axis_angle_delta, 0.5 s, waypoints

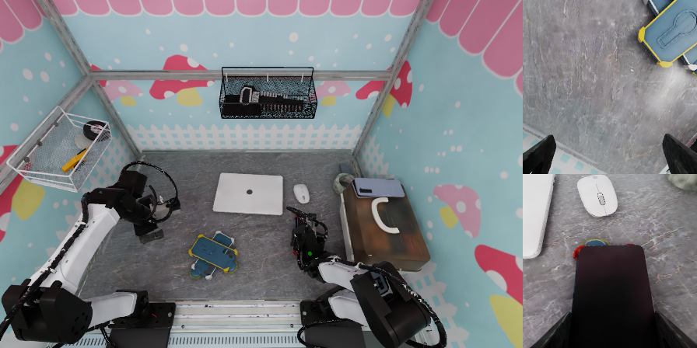R 273 -258 38, 76 -12 -64, -15 -99 1, 75. L 249 276 177, 23 -9 -97, -89 -41 -17, 100. Camera -115 -71 896, 63 -1 -78, -1 -100 1

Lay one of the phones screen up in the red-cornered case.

right position: 0.3 0.3 0.0; rotation: 0.62 -0.44 0.65 1.9; gripper: 6.4
left position: -0.1 0.1 0.0; rotation: 0.90 -0.25 -0.37 0.4; gripper: 10.0
